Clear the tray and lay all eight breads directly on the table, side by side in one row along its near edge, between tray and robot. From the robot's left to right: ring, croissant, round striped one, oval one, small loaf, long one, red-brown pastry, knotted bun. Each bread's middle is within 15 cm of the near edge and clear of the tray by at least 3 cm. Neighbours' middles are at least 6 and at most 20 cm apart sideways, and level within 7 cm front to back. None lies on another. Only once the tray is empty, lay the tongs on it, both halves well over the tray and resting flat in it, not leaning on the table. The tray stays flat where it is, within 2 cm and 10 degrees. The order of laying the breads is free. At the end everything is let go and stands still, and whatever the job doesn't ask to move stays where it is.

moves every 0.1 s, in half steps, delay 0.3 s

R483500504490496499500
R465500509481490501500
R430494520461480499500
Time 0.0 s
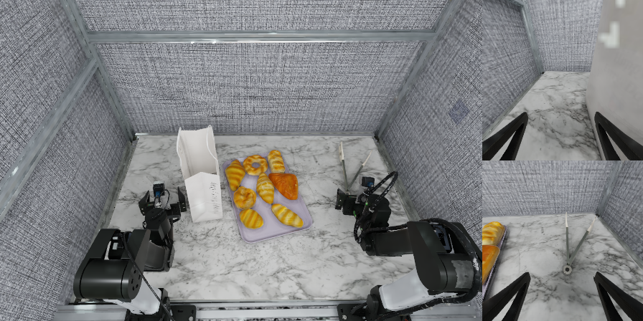C552 R597702374507536593600500492093 L432690367479513597598508520093

R406486532447474497500
R372494532423466489500
R356520519399460478500
R351546503383456465500
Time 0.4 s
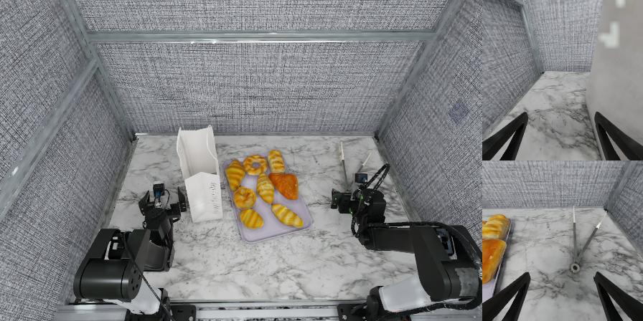C552 R590701377501546589600500499093 L432690367479513597598508520093

R359568483375456453500
R385570461382458446500
R406554452396460444500
R446538440417468452500
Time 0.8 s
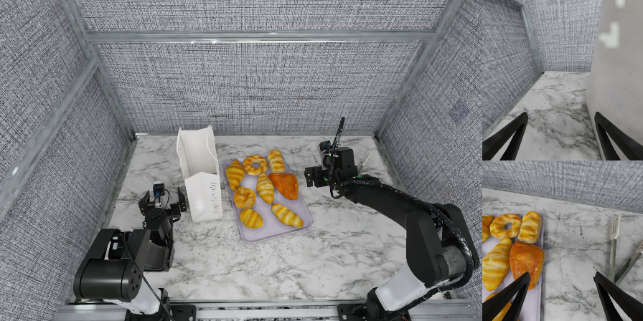C552 R563694391488573567597496522093 L432690367479513597598508520093

R482528433433478458500
R516522430452488467500
R527514446467494476500
R528512452477496484500
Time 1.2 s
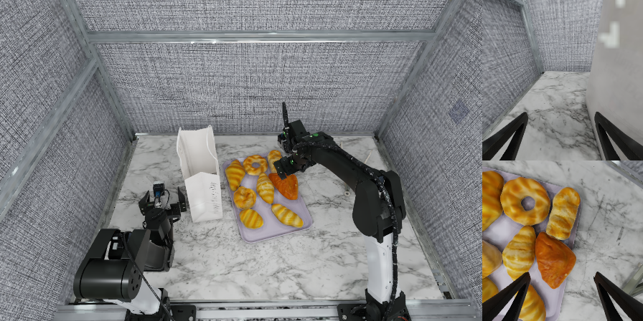C552 R542700395494595532589490544093 L432690367479513597598508520093

R521508470483496489500
R514506478488496493500
R512504482491498494500
R508504487494498494500
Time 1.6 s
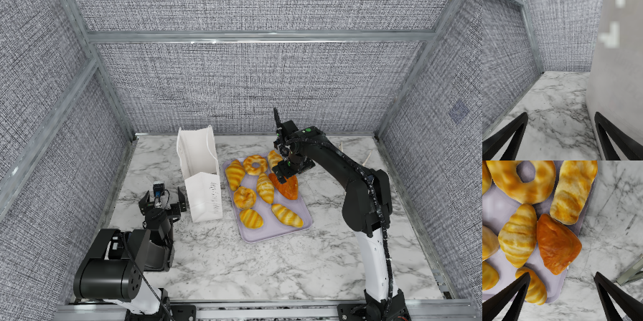C552 R543701389502598519587489548093 L432690367479513597598508520093

R504504492495498496500
R503502498
hold
hold
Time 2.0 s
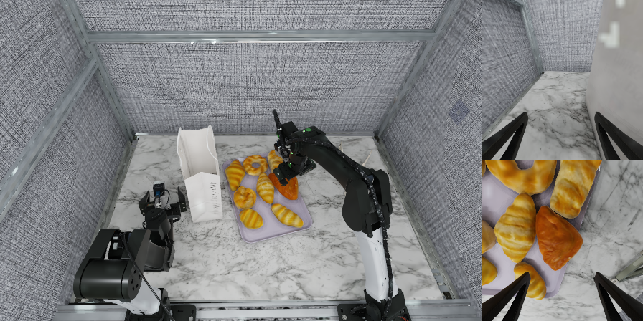C552 R545701387504599516586488549093 L432690367479513597598508520093

hold
hold
R494518506503500501500
R489534512504500502500
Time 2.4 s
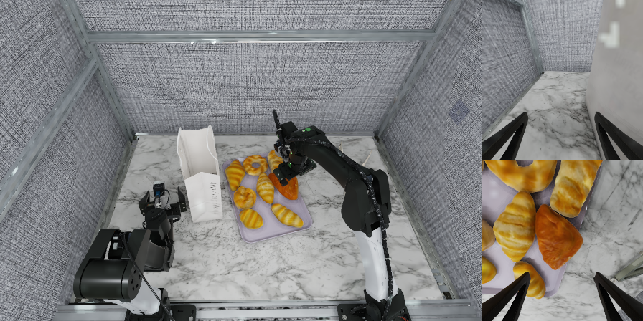C552 R545701387505599515586488550093 L432690367479513597598508520093

R491568511501498502500
R495598511499500498500
R498598508
R499582510
R499548513504500502500
R497528514505500504500
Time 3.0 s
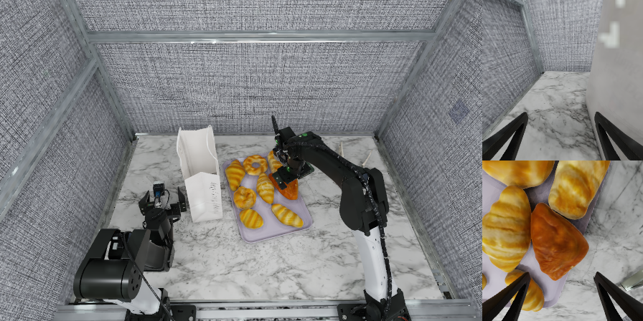C552 R544711388506599514586488550093 L432690367479513597598508520093

R495516511
R498514504
R500512500
R502512499
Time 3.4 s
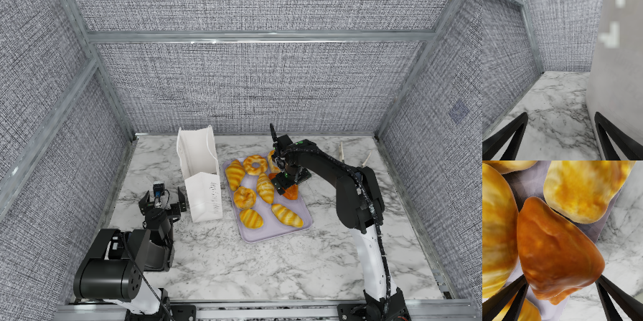C552 R544718389506599514585488551093 L432690367479513597598508520093

R502512499
R501512497
R501510497
R501508497
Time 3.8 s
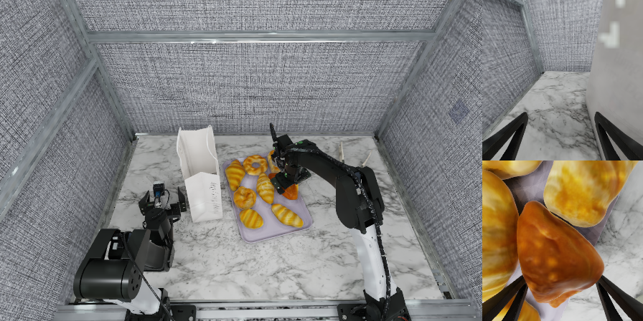C552 R544718389505599514585488551093 L432690367479513597598508520093

R502504499500500500495
R500502500500500500495
R500500500500500500494
R500498500500500500494
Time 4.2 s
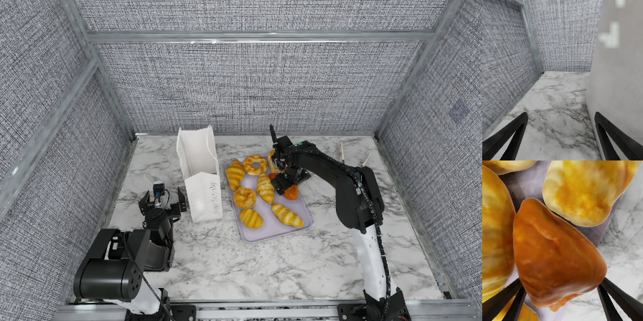C552 R544720389506599514585488551092 L432690367479513597598508520093

R502500499500500500494
R502498499500500500494
R502498499500500500494
R502498499500500500495
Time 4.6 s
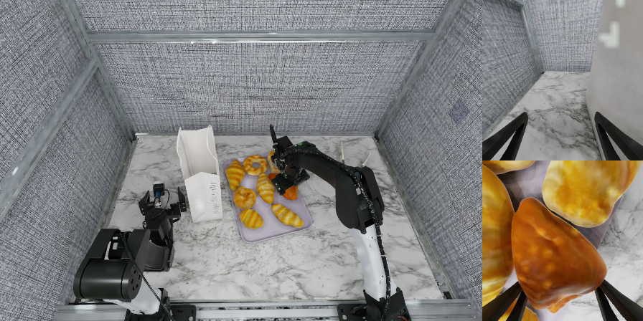C552 R544720389505599514585488551084 L432690367479513597598508520093

R502498499500500500495
R502498499500500500507
hold
hold
hold
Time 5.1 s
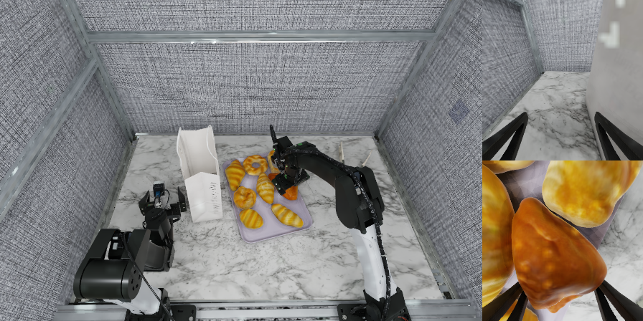C552 R544720389505599515585488551083 L432690367479513597598508520093

R505480497
R508462494
R520424487500502500500
R531386477500504500500
R557374448507522503500
R573374430514538507500
R593412387513554506500
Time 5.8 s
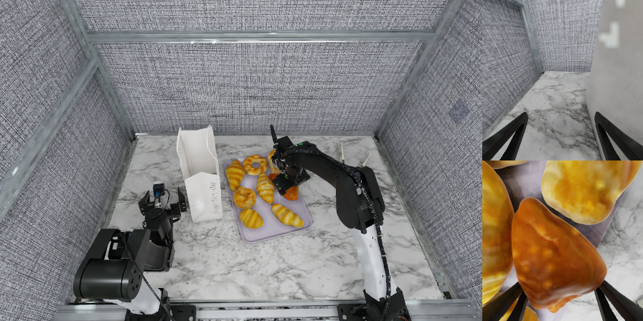C552 R545719388506599513585488551083 L432690367479513597598508520093

R601452373509564503500
R604484364507570500500
R604494368506572498500
R604492371509574499500
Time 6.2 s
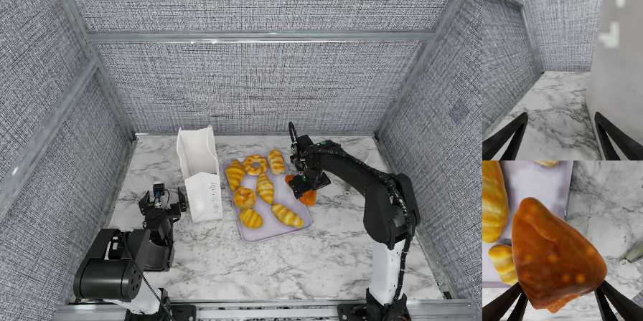C552 R559705371508599510593489536083 L432690367479513597598508520093

R605488373511574498500
R604490371511574498500
R604494368508574497500
R605500387515572497500
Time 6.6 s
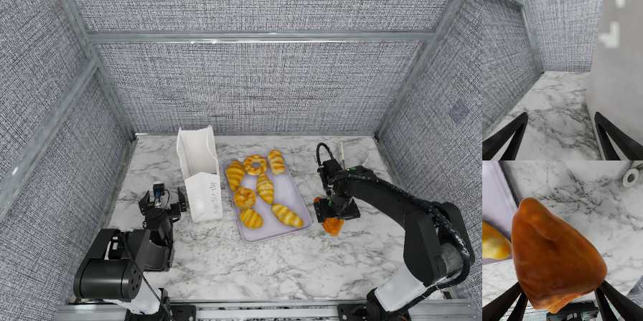C552 R577707345512599503599488503083 L432690367479513597598508520093

R607504407522570497500
R584534425518554495500
R567560434509538496500
R536568457501518497500
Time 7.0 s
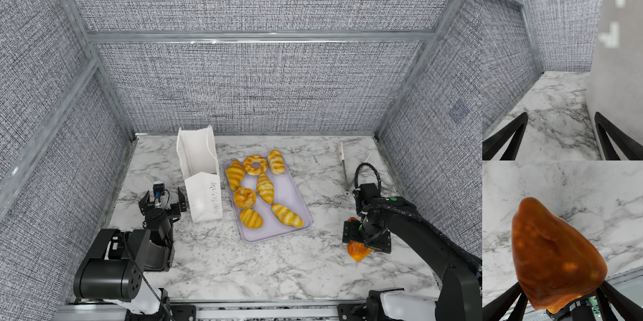C552 R595707324513599504593489465083 L432690367479513597598508520093

R519556478499506498500
R507532503503498498500
R506520508503496498500
R504510509
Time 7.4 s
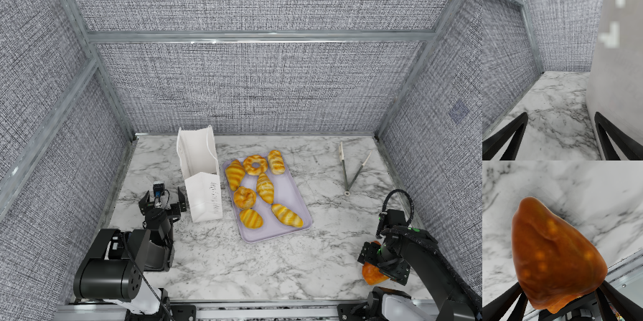C552 R604717309514599500582488444083 L432690367479513597598508520093

R504504509
R503500508
R503498508
R503498508503500498514
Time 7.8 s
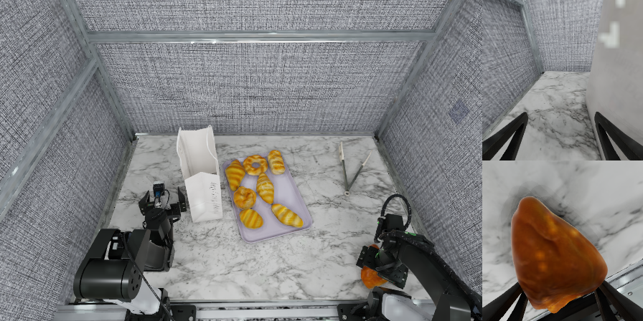C552 R605721308514599500583488445083 L432690367479513597598508520093

R503498508503500498510
R502498506501500497506
R502498503
hold
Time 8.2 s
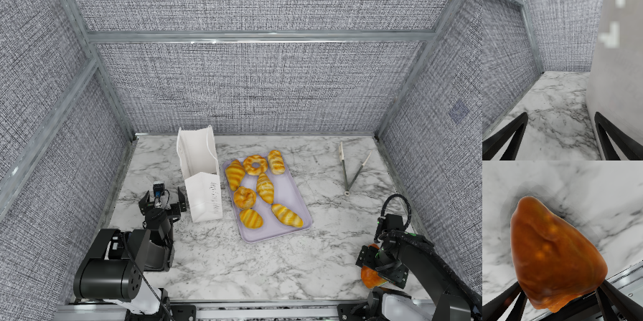C552 R605721309514599500583488445089 L432690367479513597598508520093

R502498503
R502498503
R502498503
R499498503
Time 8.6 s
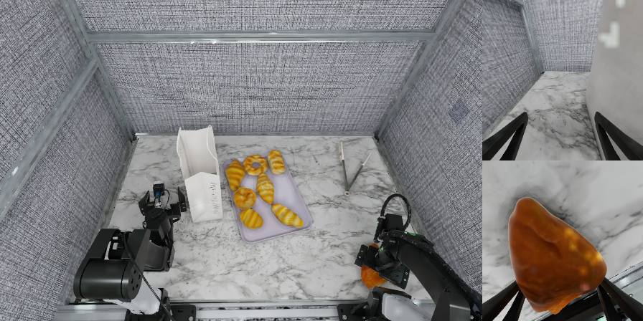C552 R605721309515599500583488445092 L432690367479513597598508520093

hold
hold
hold
hold
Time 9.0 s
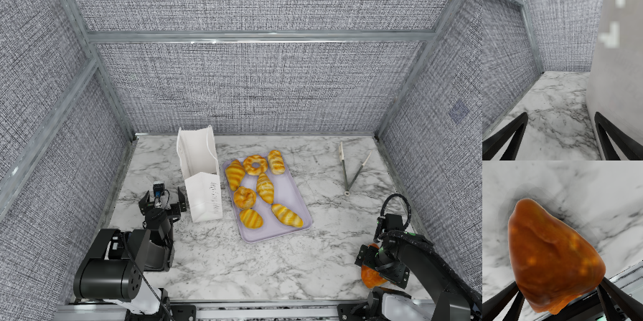C552 R605721309515599500583487445092 L432690367479513597598508520093

hold
hold
R502498503
R501498504
R501498502
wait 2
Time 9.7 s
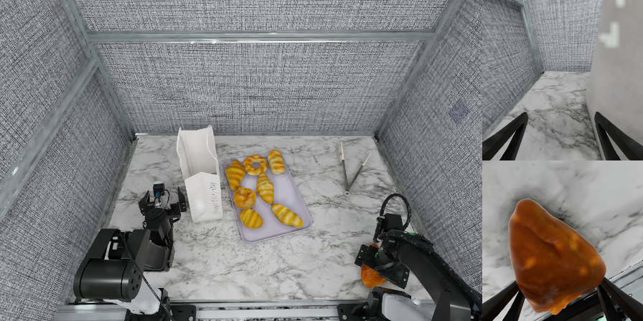C552 R605721309516599500583487445092 L432690367479513597598508520093

hold
R492486491
R484472479
R476438475
R472412468
R452416503492480503495
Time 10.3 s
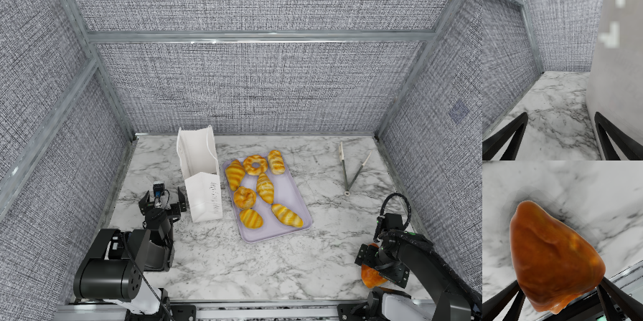C552 R605720310516599502583488445092 L432690367479513597598508520093

R433434537486460504495
R414470576482436505494
R406494608483426507494
R392504622489414509494
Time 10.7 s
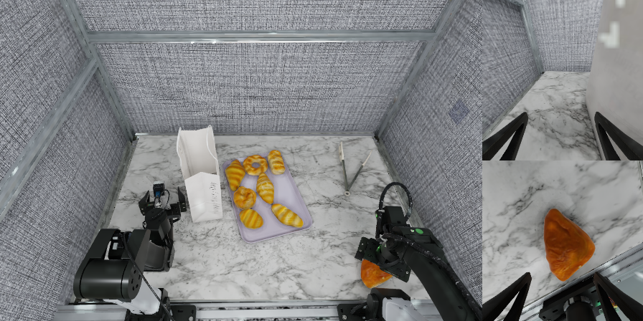C552 R599706313515598509587491452089 L432690367479513597598508520093

R376502631494404513500
R358496626497396514500
R347498614494394513500
R343502592491392511500
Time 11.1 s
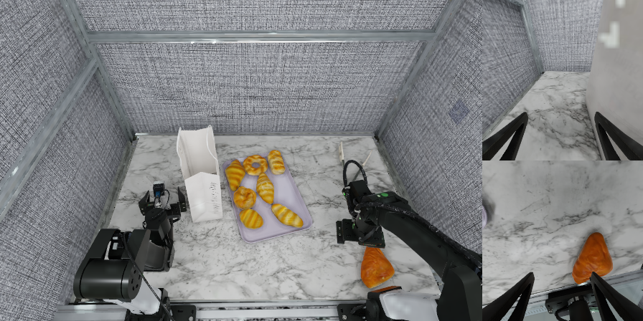C552 R584704330511599503599489490081 L432690367479513597598508520093

R341502579487394509500
R359504555486404504500
R377504536485414503500
R419506508483434499500
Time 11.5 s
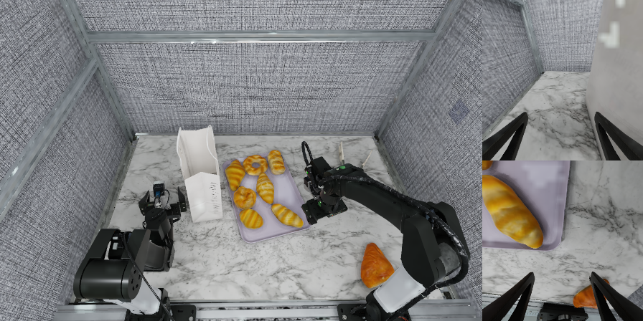C552 R560703351504600507591493542081 L432690367479513597598508520093

R446506498482450498500
R477508484483470497500
R494510477486482497500
R501510473486490497500
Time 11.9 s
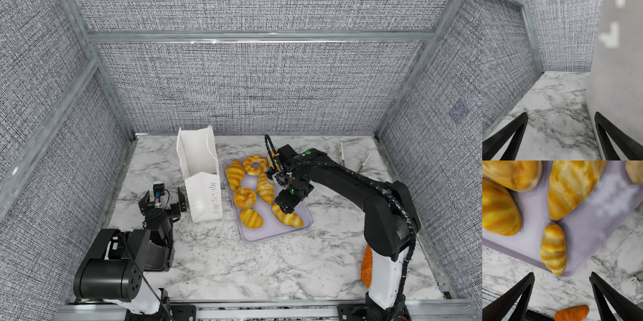C552 R540703361500600507567495574081 L432690367479513597598508520093

R501510476487492499500
R500510478488494501500
R498510479490496499500
R498510482491496501500
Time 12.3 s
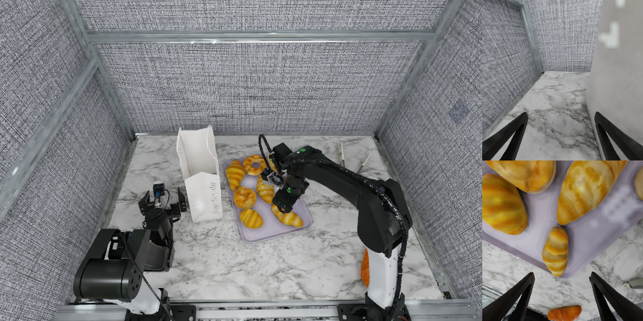C552 R538703362500600504560496580081 L432690367479513597598508520093

R500510486493498500500
R501508490
R503508493
R504506495
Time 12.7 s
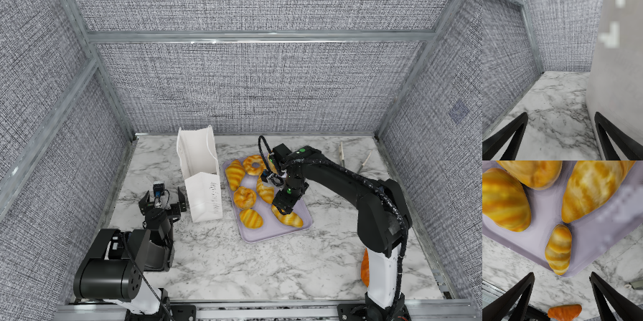C552 R538703360500600502559499581081 L432690367479513597598508520093

R503504498
hold
hold
hold
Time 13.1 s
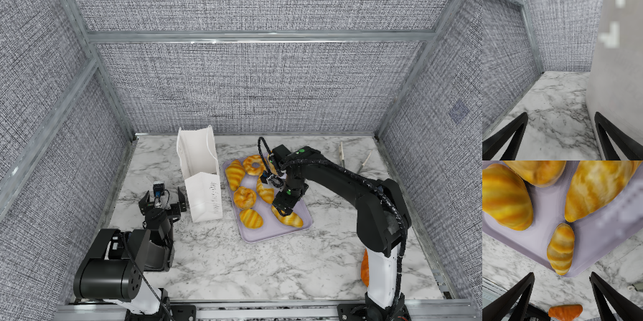C552 R538704359500600500559500581081 L432690367479513597598508520093

R497518502503502501500
R492534506504502502500
R493562504
R490580507505502504500
R491574508505504504500
R487560516506504506500
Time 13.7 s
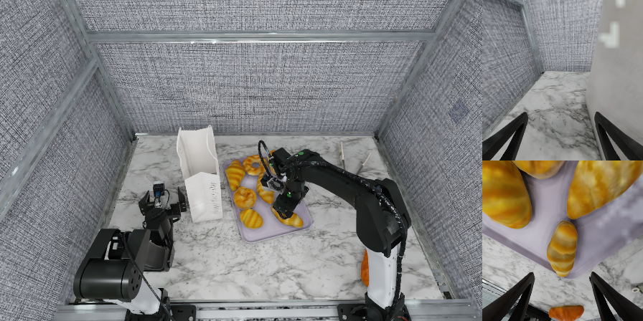C552 R538707358501600498558501581081 L432690367479513597598508520093

R484536520509504506495
R484520520509502506495
R487510516508502504494
R489504512507502503494
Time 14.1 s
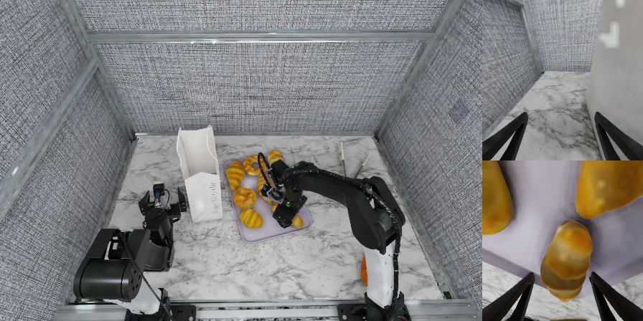C552 R539719356502600496558502581080 L432690367479513597598508520093

R491502511505504504494
R492500510504504502494
R494500509504504502494
R494500509504504502494
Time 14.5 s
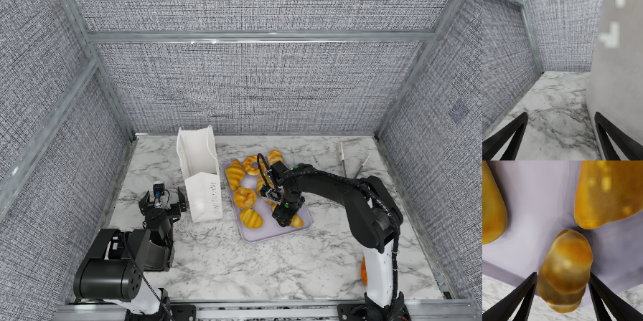C552 R538721357501600497558501581071 L432690367479513597598508520093

R494498509504502502494
R494498506504502502494
R498498504503502501494
R499498503501500502494
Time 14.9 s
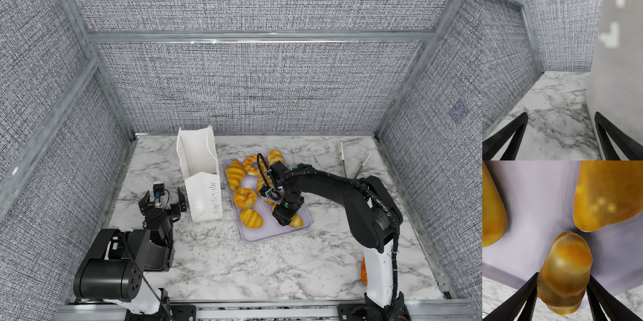C552 R538722357501600498559501581062 L432690367479513597598508520093

R500498500500500500494
R500498500500500500494
R500498500500500500494
R500498500500500500494
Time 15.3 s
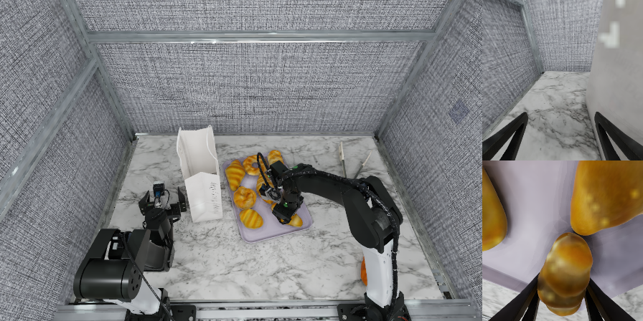C552 R538722358500600499559501580054 L432690367479513597598508520093

R500498500500500500495
R503482501500500500495
R506464501500500500507
R512428497
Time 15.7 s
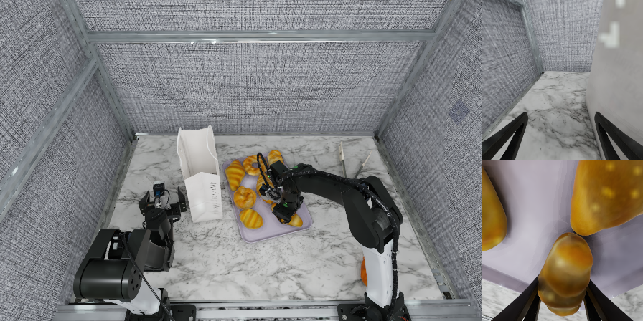C552 R538722358500600499559501580051 L432690367479513597598508520093

R520392494503502501500
R544384468508514504500
R568390443512526507500
R604430397504540502500
R623472368496548498500
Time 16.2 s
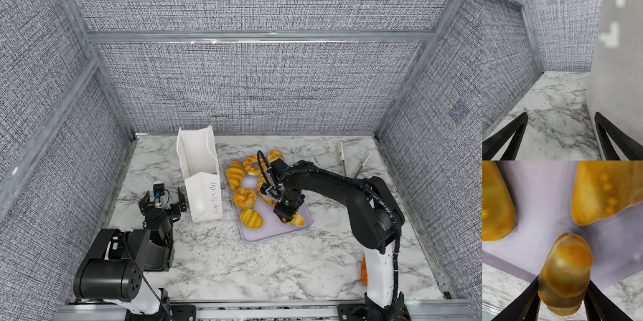C552 R538716357501600498560501580051 L432690367479513597598508520093

R629500354492552496500
R624506358495554496500
R606508389508556504500
R593512412518554509500
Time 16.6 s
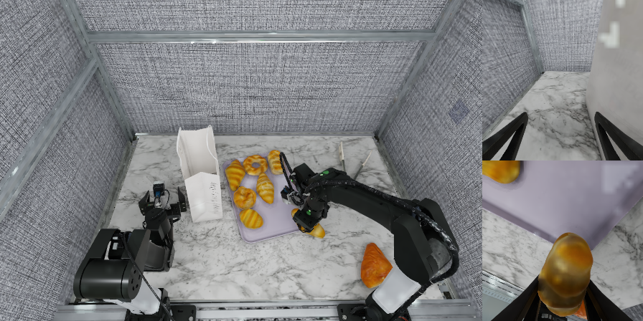C552 R554706339500600499572501569051 L432690367479513597598508520093

R571540433514544507500
R554564447509532503500
R533568466501520502500
R519558482500512500500
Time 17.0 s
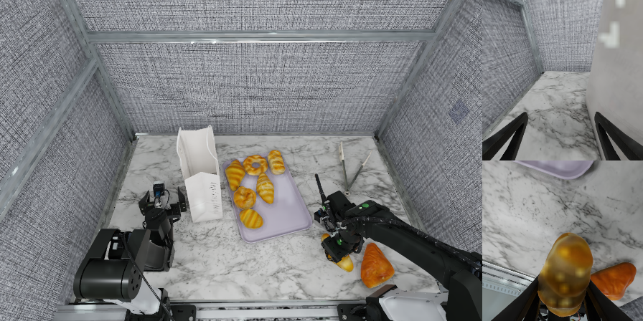C552 R572709318499600501588500548051 L432690367479513597598508520093

R506534501504506502500
R502524503503504501500
R501514504
R502508503
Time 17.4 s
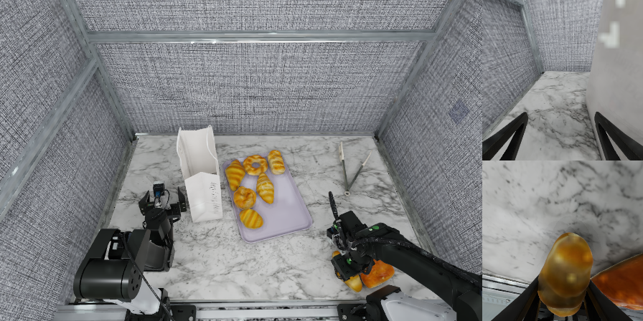C552 R579719309501600498592500539051 L432690367479513597598508520093

R501502504
hold
R503502501503502501519
R503502501503502501519
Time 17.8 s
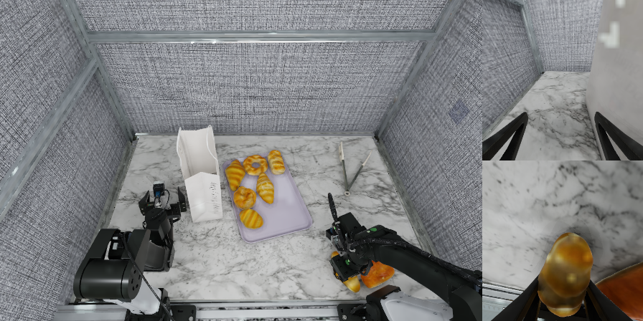C552 R579722310500600499592500538051 L432690367479513597598508520093

R503500501503500501512
R502498503
R501498504
hold
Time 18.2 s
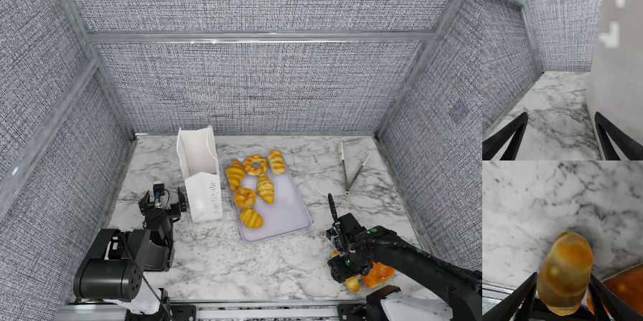C552 R579722310500600499593500538069 L432690367479513597598508520093

hold
hold
hold
hold
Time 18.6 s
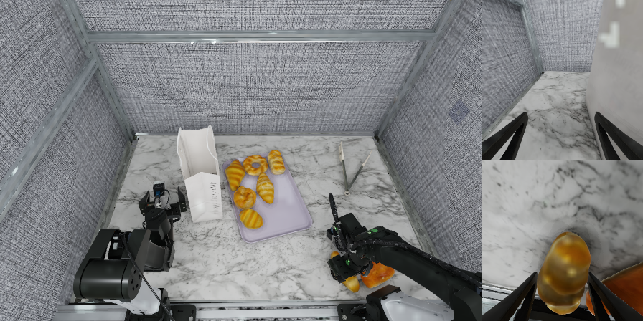C552 R579722310500600500593500537070 L432690367479513597598508520093

R502482499
R502466499
R499430503
R494400509497502499500
R472402538498506501518
R453422555498512501518
R428458584497518502510
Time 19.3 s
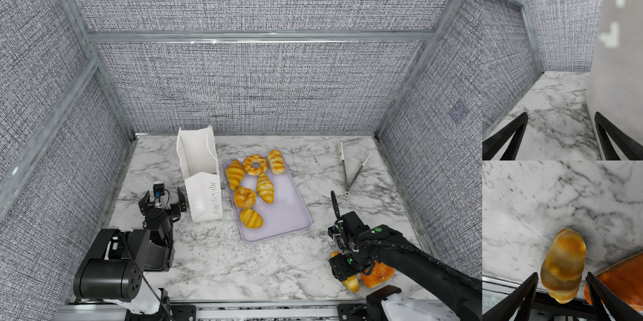C552 R578716311499600502593500537070 L432690367479513597598508520093

R408482607498522504500
R395492627504526507500
R384490644514528510500
R381488649518528512500
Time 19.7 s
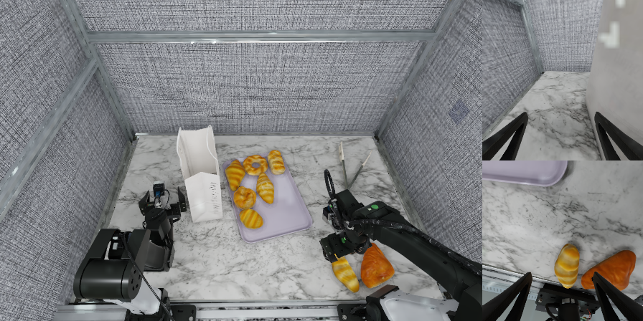C552 R571705322499600502594501533088 L432690367479513597598508520093

R381490649517528511500
R384490647516528509500
R386492646516528509500
R389492641516528506500
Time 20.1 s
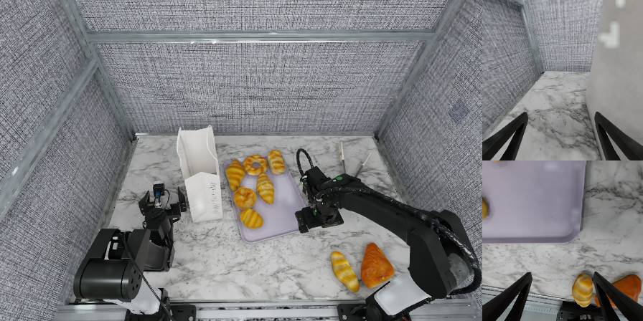C552 R554705343496600505598502522088 L432690367479513597598508520093

R394494633515528504500
R408498611510524501500
R424500591507522500500
R451502559502516496500
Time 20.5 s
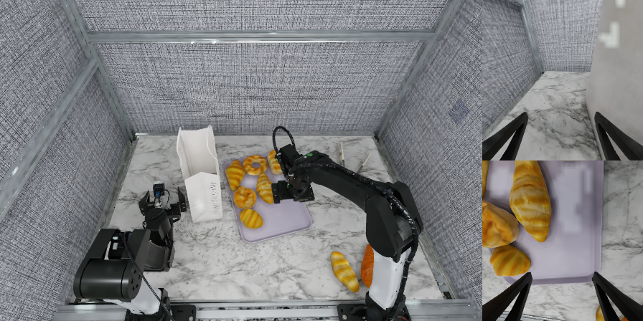C552 R536704368492599514599507510088 L432690367479513597598508520093

R468502538499512496500
R484504513498508494500
R493506500498504494500
R496508493498502494500
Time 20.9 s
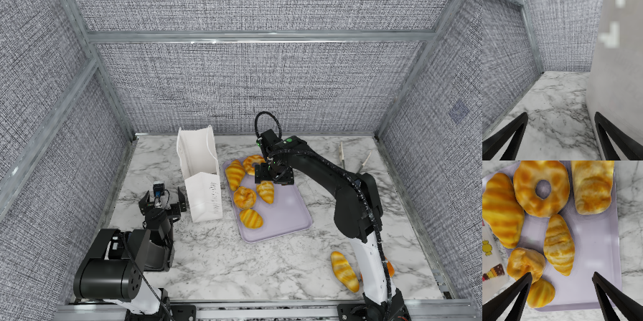C552 R523703384491597521600509501088 L432690367479513597598508520093

R493506497
R492504498
R490504499
R491504501
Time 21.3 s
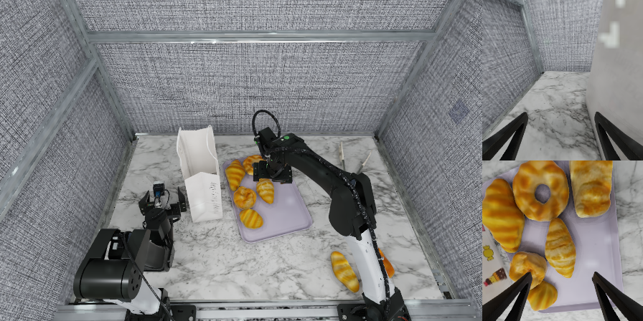C552 R523703385493598520600508498088 L432690367479513597598508520093

R496504501
hold
hold
hold
